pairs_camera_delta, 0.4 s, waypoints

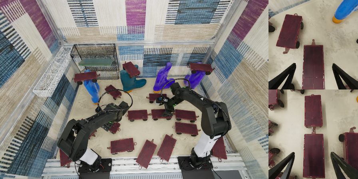R 198 149 880, -56 56 61, -3 -75 66, 92. L -192 215 838, -51 31 80, 45 -70 56, 92. Camera 879, -2 -63 -78

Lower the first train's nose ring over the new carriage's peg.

R: position x=+0 y=+0 z=+1 rotation rx=-0.1 ry=+0.1 rz=+0.1 grip=+1 | L: position x=+2 y=+35 z=+44 rotation rx=+0.0 ry=+0.3 rz=-0.1 grip=+1
